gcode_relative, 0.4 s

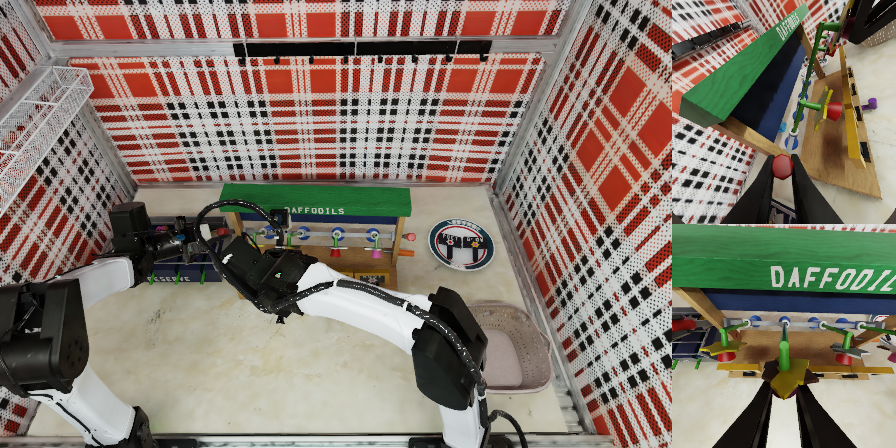R 326 29 221, 80 -5 -60, -3 -100 4, 24. L 416 189 195, 46 -86 -21, -76 -26 -60, 19. Camera -130 -72 877, 64 1 -77, 0 -100 -1

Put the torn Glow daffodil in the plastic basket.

T1 G91 G1 X1.6 Y0.7 Z-1.3 A0.0 B0.0 C0.0 S0.0
T2 G91 G1 X0.0 Y0.0 Z0.0 A0.0 B0.0 C0.0 S0.0
